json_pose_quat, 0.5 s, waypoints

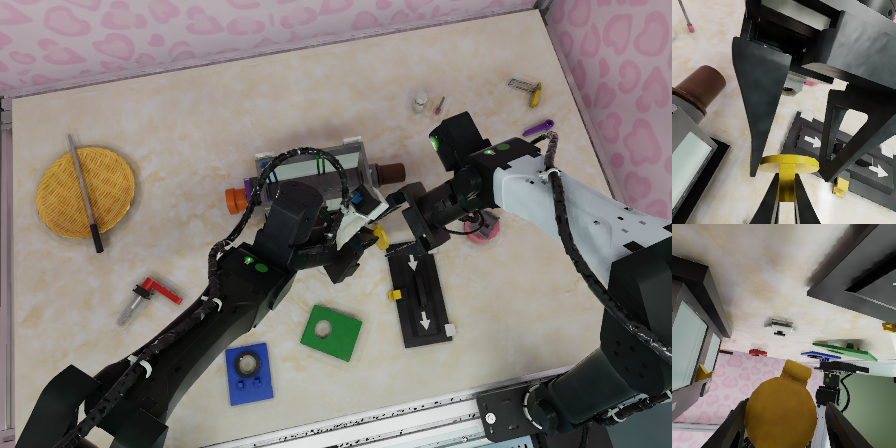R 309 -111 90, -11 77 -63, -95 -26 -14, 55. L 310 -87 98, 10 -81 -58, -93 -29 24, 9. Camera 156 3 767, 27 -6 -96, -21 -98 0
{"right": {"position": [0.309, -0.111, 0.090], "rotation": [0.309, -0.736, 0.523, 0.297], "gripper": 0.055}, "left": {"position": [0.310, -0.087, 0.098], "rotation": [0.352, 0.746, -0.481, 0.297], "gripper": 0.009}}

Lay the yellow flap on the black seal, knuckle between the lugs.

{"right": {"position": [0.315, -0.146, 0.119], "rotation": [0.313, -0.734, 0.526, 0.293], "gripper": 0.054}, "left": {"position": [0.309, -0.088, 0.098], "rotation": [0.357, 0.742, -0.483, 0.298], "gripper": 0.000}}
